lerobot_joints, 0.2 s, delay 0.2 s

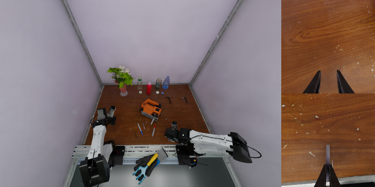R joints 70 59 28 -53 18 73, 105 -188 50, 33 -3 -94, -10 -100 0, 6. L joints 14 53 33 -39 16 24, 239 317 112, 55 -15 -82, -26 -97 0, 29. Camera -116 87 895, 63 -1 -78, -1 -100 1
{"right_j1.pos": 70.0, "right_j2.pos": 59.1, "right_j3.pos": 28.3, "right_j4.pos": -52.9, "right_j5.pos": 18.1, "right_j6.pos": 72.8, "right_grip.pos": 6, "left_j1.pos": 13.7, "left_j2.pos": 52.5, "left_j3.pos": 32.9, "left_j4.pos": -38.6, "left_j5.pos": 16.2, "left_j6.pos": 24.0, "left_grip.pos": 32}

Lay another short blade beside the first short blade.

{"right_j1.pos": 70.1, "right_j2.pos": 59.2, "right_j3.pos": 28.2, "right_j4.pos": -52.7, "right_j5.pos": 18.8, "right_j6.pos": 72.8, "right_grip.pos": 1, "left_j1.pos": 13.7, "left_j2.pos": 52.5, "left_j3.pos": 32.9, "left_j4.pos": -38.6, "left_j5.pos": 16.2, "left_j6.pos": 24.0, "left_grip.pos": 33}
